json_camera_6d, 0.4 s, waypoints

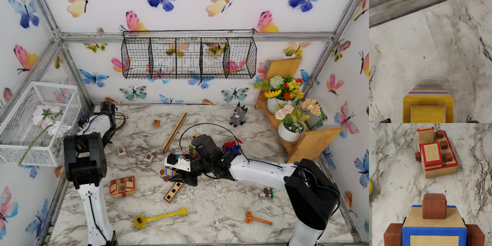R -45 196 807, -82 37 44, 0 -76 65, 31. L -390 89 1003, -48 43 76, 33 -72 61, 53. Camera 867, 0 -65 -76
{"right": {"position": [-0.045, 0.196, 0.807], "rotation": [-0.571, -0.535, -0.623, 0.004, -0.760, 0.649], "gripper": 0.031}, "left": {"position": [-0.390, 0.089, 1.003], "rotation": [-0.813, -0.545, -0.203, 0.329, -0.719, 0.613], "gripper": 0.053}}

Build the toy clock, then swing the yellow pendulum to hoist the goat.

{"right": {"position": [-0.044, 0.195, 0.808], "rotation": [-0.564, -0.538, -0.627, 0.008, -0.762, 0.647], "gripper": 0.015}, "left": {"position": [-0.393, 0.084, 1.002], "rotation": [-0.818, -0.542, -0.194, 0.331, -0.719, 0.611], "gripper": 0.053}}
